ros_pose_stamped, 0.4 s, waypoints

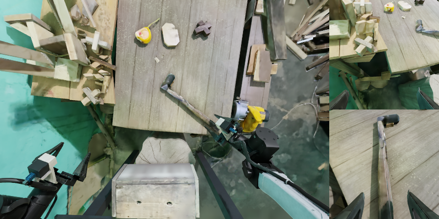R 411 -202 -80, 52 65 -56, 75 -66 -6, 58. L 335 286 66, 74 -28 -62, -35 -94 0, 92. Camera 492 -31 500, -5 4 -100, 0 -100 -4
right_pose: {position: {x: 0.4114, y: -0.2023, z: -0.0804}, orientation: {x: -0.811, y: -0.350, z: -0.415, w: 0.219}}
right_gripper: {position: 0.0583}
left_pose: {position: {x: 0.3355, y: 0.2859, z: 0.0661}, orientation: {x: 0.885, y: -0.159, z: 0.431, w: 0.079}}
left_gripper: {position: 0.0918}

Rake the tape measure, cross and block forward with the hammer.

right_pose: {position: {x: 0.4181, y: -0.1934, z: -0.0789}, orientation: {x: -0.793, y: -0.369, z: -0.426, w: 0.229}}
right_gripper: {position: 0.0580}
left_pose: {position: {x: 0.3356, y: 0.2859, z: 0.0662}, orientation: {x: 0.885, y: -0.159, z: 0.431, w: 0.078}}
